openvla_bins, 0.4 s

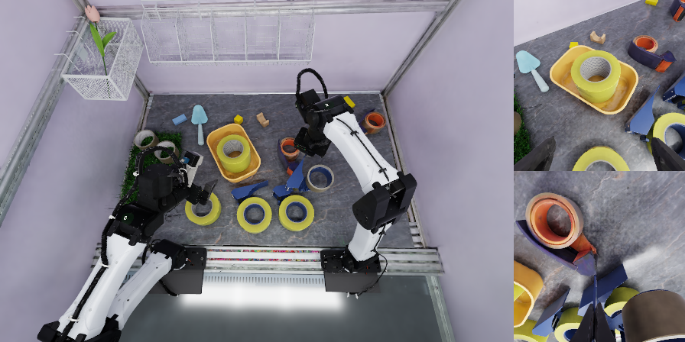R 171 -61 759, -1 34 94, 87 46 -16, 3. L -170 15 688, 42 -39 82, 85 48 -22, 91. Camera 851, -3 -38 -93

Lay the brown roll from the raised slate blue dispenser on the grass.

122 122 127 132 137 154 0 164 137 130 135 135 142 254
